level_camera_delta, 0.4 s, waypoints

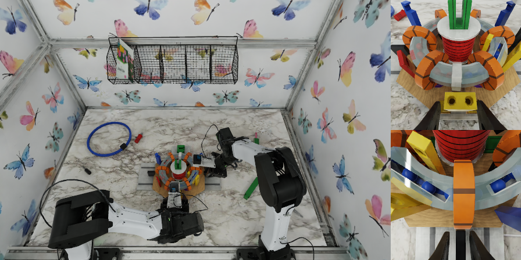R 56 842 444, -49 87 0, 0 0 100, 28. L -70 824 329, 1 51 86, 100 0 -1, 46. Camera 883, 0 78 63, 100 0 0

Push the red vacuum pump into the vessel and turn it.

R498499501500500500501 L500493502503500499501
